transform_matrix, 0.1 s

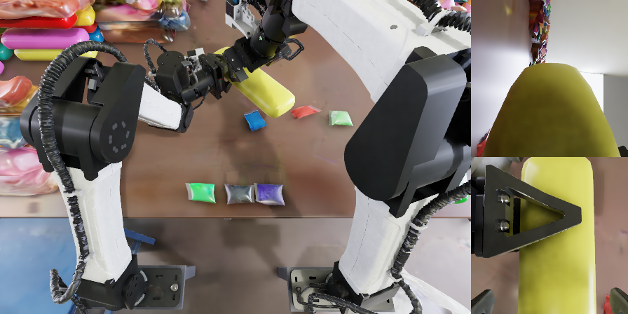R 462 -27 174, 30 29 -91, 62 -79 -4, 93. L 521 4 132, 62 -78 -2, 9 5 99, 36. Camera 55 -1 549, 42 1 -91, 1 -100 0
right matrix: 0.725 0.618 0.305 0.462 0.549 -0.786 0.285 -0.027 0.415 -0.040 -0.909 0.174; gripper: 0.093
left matrix: 0.778 0.089 0.621 0.521 0.620 0.050 -0.783 0.004 -0.101 0.995 -0.016 0.132; gripper: 0.036

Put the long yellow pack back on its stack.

right matrix: 0.697 0.612 0.373 0.468 0.536 -0.790 0.296 -0.026 0.477 -0.006 -0.879 0.166; gripper: 0.094
left matrix: 0.778 0.090 0.621 0.521 0.620 0.050 -0.783 0.004 -0.101 0.995 -0.017 0.132; gripper: 0.000
